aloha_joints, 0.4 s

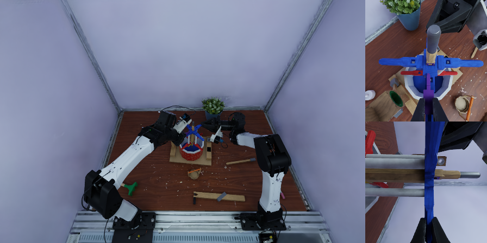R joints 13 121 71 57 -73 -83, 430 -41 219, 7 100 1, 0 -1 100, 11. L joints -30 88 79 -38 13 14, 347 66 239, 47 -52 -71, -75 -66 -1, 13. Camera -104 50 895, 64 3 -77, 1 -100 -3
[-0.522, 1.539, 1.379, -0.669, 0.221, 0.243, 0.14, 0.220, 2.103, 1.234, 0.991, -1.281, -1.446, 0.11]

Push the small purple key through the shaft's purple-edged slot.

[-0.533, 1.568, 1.404, -0.661, 0.217, 0.243, 0.00, 0.219, 2.103, 1.234, 0.992, -1.282, -1.445, 0.00]
